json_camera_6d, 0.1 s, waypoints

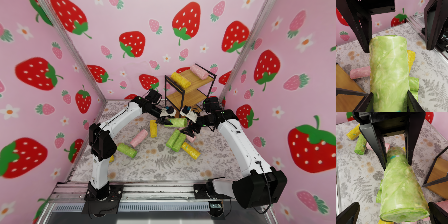R 98 74 637, -69 23 68, 38 -69 61, 92. L 28 58 675, 82 49 28, -32 81 -49, 41. Camera 799, 0 -64 -77
{"right": {"position": [0.098, 0.074, 0.637], "rotation": [-0.614, -0.686, -0.392, 0.380, -0.691, 0.615], "gripper": 0.092}, "left": {"position": [0.028, 0.058, 0.675], "rotation": [0.466, -0.316, -0.827, -0.322, 0.810, -0.491], "gripper": 0.041}}

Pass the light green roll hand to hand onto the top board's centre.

{"right": {"position": [0.090, 0.071, 0.652], "rotation": [-0.604, -0.694, -0.391, 0.407, -0.691, 0.597], "gripper": 0.093}, "left": {"position": [0.028, 0.058, 0.675], "rotation": [0.464, -0.311, -0.829, -0.325, 0.811, -0.486], "gripper": 0.016}}
